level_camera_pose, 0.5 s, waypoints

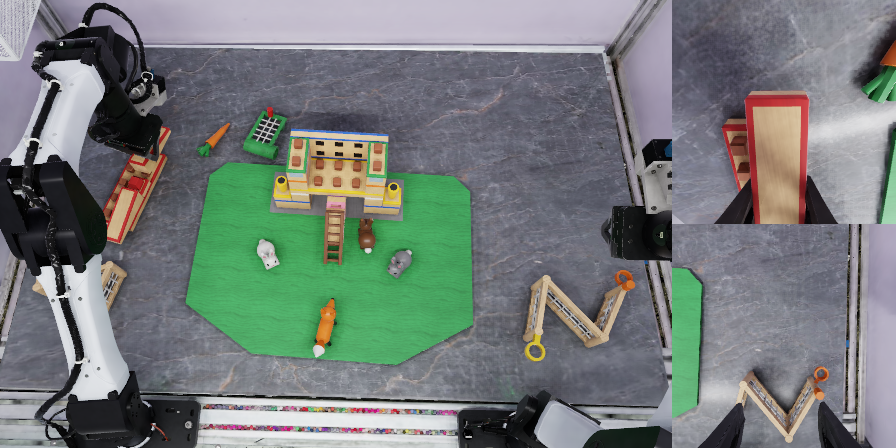R 390 665 258, 1 91 41, 100 0 -2, 52. L -362 803 470, 0 100 -1, 96 -1 -29, 31. Camera 863, -2 93 38, 100 2 0
R597666314501591541600500498052 L409701368500600499596499471031

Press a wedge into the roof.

R597666314501591541600500498053 L409700368500600500596500471000
